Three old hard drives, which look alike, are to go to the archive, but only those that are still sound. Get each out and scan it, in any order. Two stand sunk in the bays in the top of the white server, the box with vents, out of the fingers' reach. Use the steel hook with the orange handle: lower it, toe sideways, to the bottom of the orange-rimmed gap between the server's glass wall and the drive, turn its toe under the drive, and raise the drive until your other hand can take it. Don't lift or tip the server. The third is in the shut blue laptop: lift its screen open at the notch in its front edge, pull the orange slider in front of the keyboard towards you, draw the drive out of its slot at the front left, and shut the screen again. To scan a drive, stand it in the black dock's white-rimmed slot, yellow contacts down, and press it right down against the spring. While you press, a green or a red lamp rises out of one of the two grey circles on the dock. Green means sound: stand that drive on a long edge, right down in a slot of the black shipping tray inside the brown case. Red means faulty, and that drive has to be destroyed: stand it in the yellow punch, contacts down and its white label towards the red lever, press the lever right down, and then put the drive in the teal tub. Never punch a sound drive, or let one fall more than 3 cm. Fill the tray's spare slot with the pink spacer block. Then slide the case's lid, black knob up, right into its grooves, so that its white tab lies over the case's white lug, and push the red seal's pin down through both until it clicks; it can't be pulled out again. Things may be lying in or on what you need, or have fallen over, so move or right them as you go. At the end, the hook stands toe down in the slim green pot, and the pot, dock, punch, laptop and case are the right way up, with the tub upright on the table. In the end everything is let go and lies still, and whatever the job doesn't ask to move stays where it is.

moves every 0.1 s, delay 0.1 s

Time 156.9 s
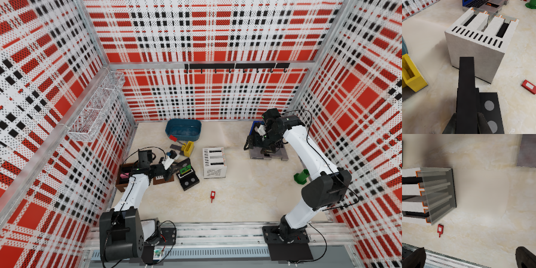C550 R563667365466593517594534501090 L473684353574548547554501416015

hold
hold
hold
hold
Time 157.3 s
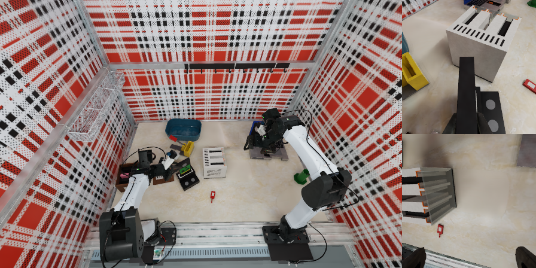C550 R563667365466593517594534501090 L472684354573549548554501416015

hold
hold
hold
hold
hold
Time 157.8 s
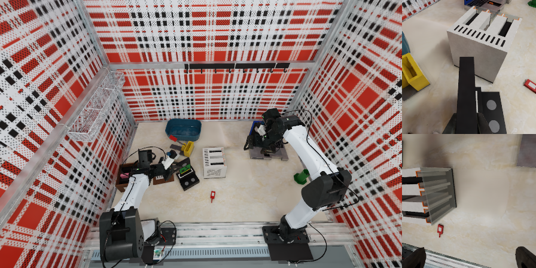C550 R563667365466593517594534501090 L472684354573549548554502416015

L489505492496498508490
L479509485492497517490
L464505482491496527490
L453501479491495534490
L441497478489497540490
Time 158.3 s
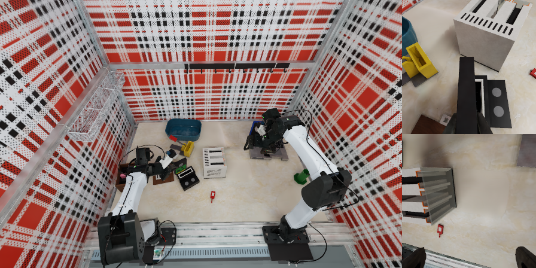C550 R563667365466593517594534501090 L466682354562560550557509418015

L434497475486498545490
L430499473482502547490
L429504471477504548490
L429509469471507547490
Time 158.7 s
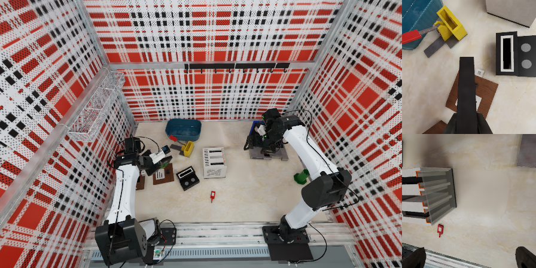C550 R563667365466593517594534501090 L447674353529581551553530421015

L428509469468509546490
L430509470467511543490
L431509471465512541490
L438511473466512536490
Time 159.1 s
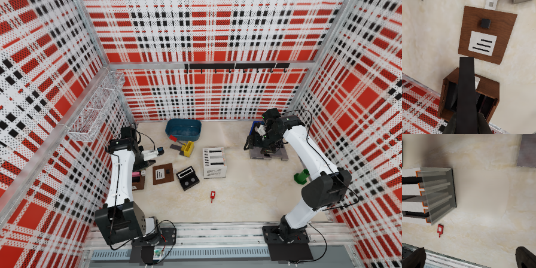C550 R563667365466593517594534501090 L429674351497594534537532413015

L444511475466512531490
L455512478471510524490
L463512482476508519490
L475515481480506513490
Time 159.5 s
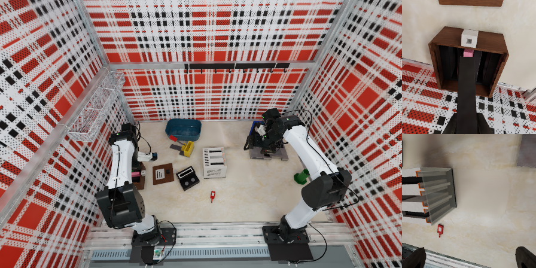C550 R563667365466593517594534501090 L413677349469595510519516403015

L484519480483504508490
L490517481486502505490
L493515481487501503490
L494511483489501503490
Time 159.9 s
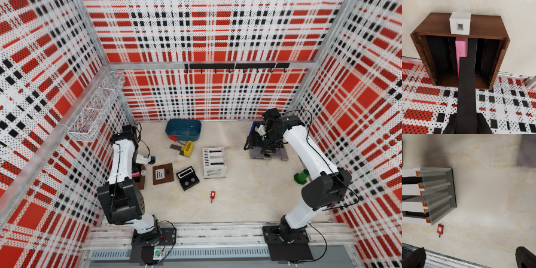C550 R563667365466593517594534501090 L409679348463593504514510402015

L495510484490501503490
L495510483490501502490
L496509483489500502490
L496507485491500502490
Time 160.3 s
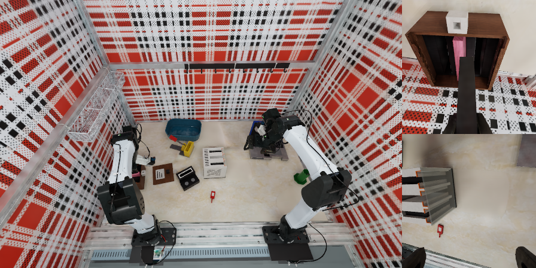C550 R563667365466593517594534501090 L408680348462593503514509401015

L498505489493500501490
L500503491495500500490
L500501495497500500490
L501501498
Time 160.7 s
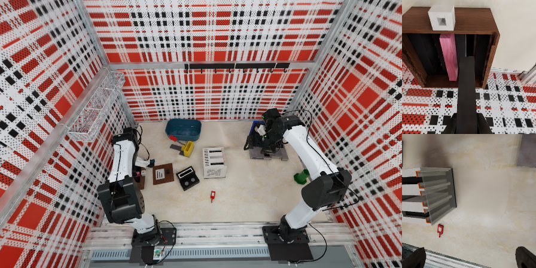C550 R563667365466593517594534501090 L407682345461592498514504401015

hold
hold
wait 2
L501503504502501500490
L502506507503501501490
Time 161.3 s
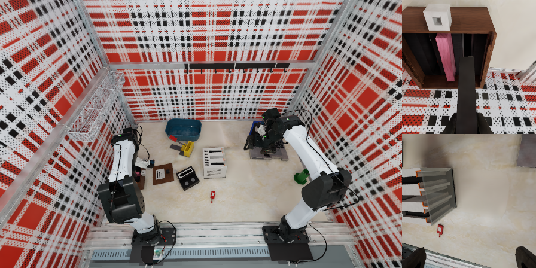C550 R563667365466593517594534501090 L407682344461592496514502401015

L502512506505501501490
L502513505507501502490
L501509505507501502490
L501502506508501502490
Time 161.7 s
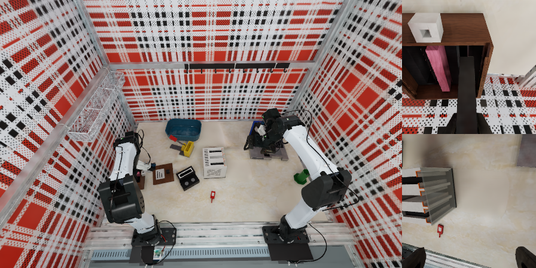C550 R563667365466593517594534501090 L408687343461592494514500401015

L500497508509501502490
L501499506507501502490
L502500504506501501490
L501498504506501501490
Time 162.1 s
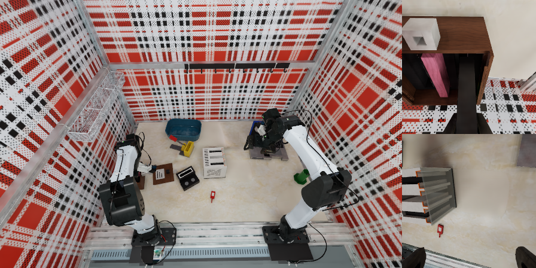C550 R563667365466593517594534501090 L408690342461592496514501401015

L501498506505501501490
L500498507504501501490
L500499508503501501490
L500498507503501501490
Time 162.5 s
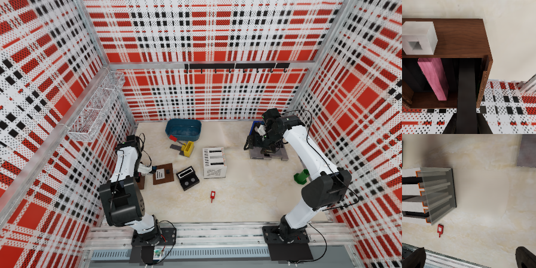C550 R563667365466593517594534501090 L408692342461592496514502401015

L500499506503501501490
L500498506503501501490
L500498506
L501498506
L501498506
L501498505
L500499504
L500499502
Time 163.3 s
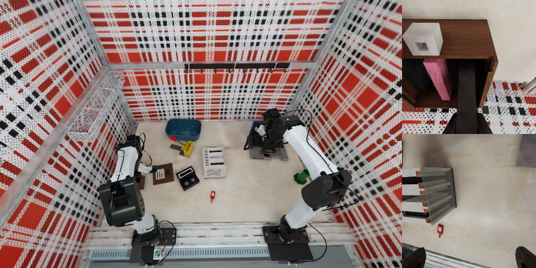C550 R563667365466593517594534501090 L408692343460592498513503401015

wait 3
L500496500502500500490
L501493501503500500490
L501495501
L500497501501500500490
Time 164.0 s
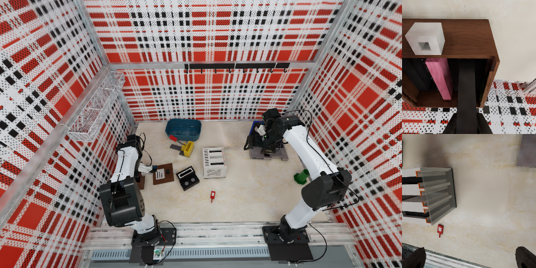C550 R563667365466593517594534501090 L408691343460592498513504401015

L500499501
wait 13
L499500501
hold
hold
hold
hold
L500502501499500499490
L500504501
L500505502
L500506501498500499490
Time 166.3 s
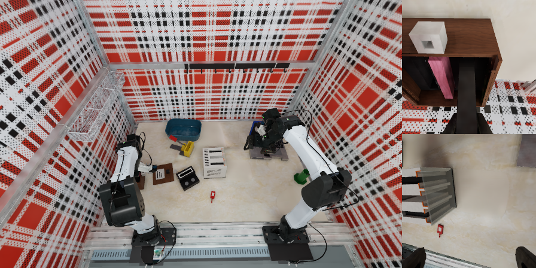C550 R563667365466593517594534501090 L408691344460592499512504401015

L500507500
L500507500497500499490
L500505500
L501503499
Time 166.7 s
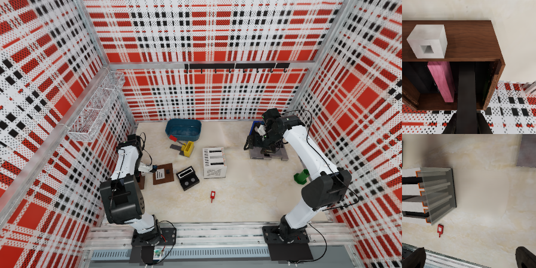C550 R563667365466593517594534501090 L408693344460592497512502401015

L501503499
L501502499
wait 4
L497501499
L494501498
L495501498
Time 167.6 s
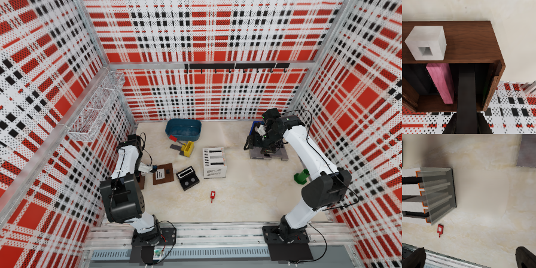C550 R563667365466593517594534501090 L408693344460592497512502401015

L496501498
L498501499
L498501499
L498504500500499501490
L498507501501499502490
L499509501501499503490
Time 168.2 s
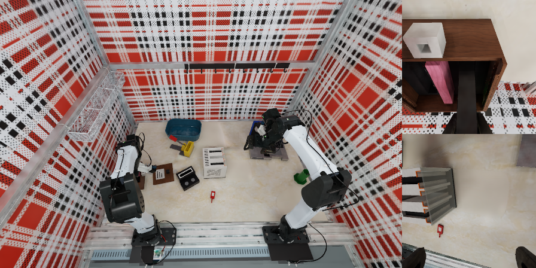C550 R563667365466593517594534501090 L407693344461592497512502401015

L499511501501499505490
L499511501500499506490
L499511501500498508490
L499510501500498509490
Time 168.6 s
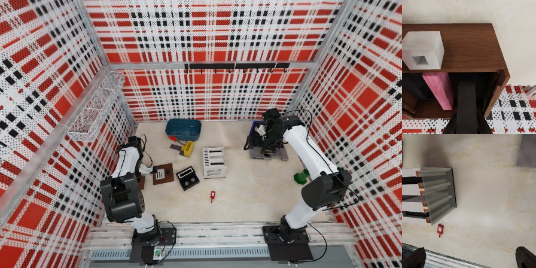C550 R563667365466593517594534501090 L407696344460591497512502401015

L500510501500498509490
L500510501501498508490
L501510502501499507490
L500512502501499506490
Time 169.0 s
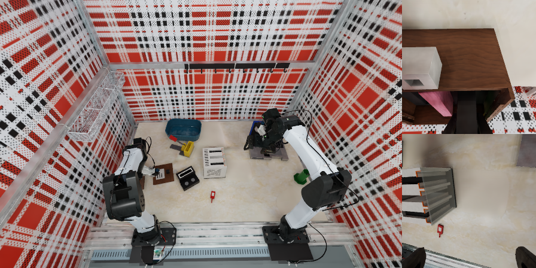C550 R563667365466593517594534501090 L408699344454589495512501401015

L500513501501499505490
L499510501501499504490
L499509501502499503490
L499508500
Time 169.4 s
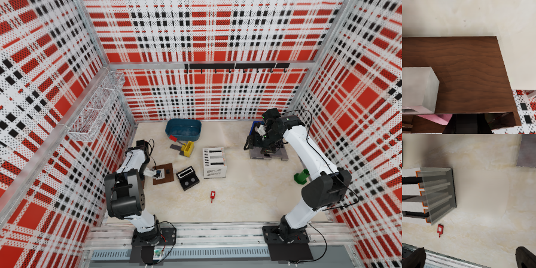C550 R563667365466593517594534501090 L409703344452587495512501401015

L499509500
L499509499500499502490
L499509498
L500508498
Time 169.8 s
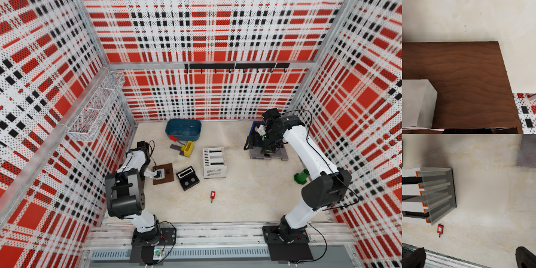C550 R563667365466593517594534501090 L409705344452587496512501401015

L500505498
L500503498
L500502498
L500502498
L499502498
L499502498
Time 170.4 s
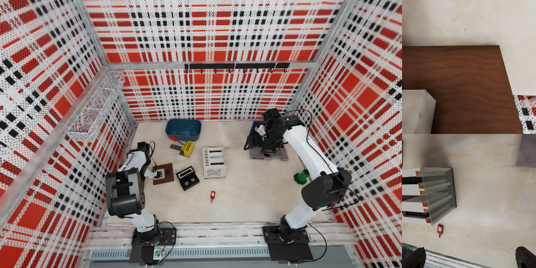C550 R563667365466593517594534501090 L409706344451587495512501401015

L499502498
L500501498
L500501498
L500501498
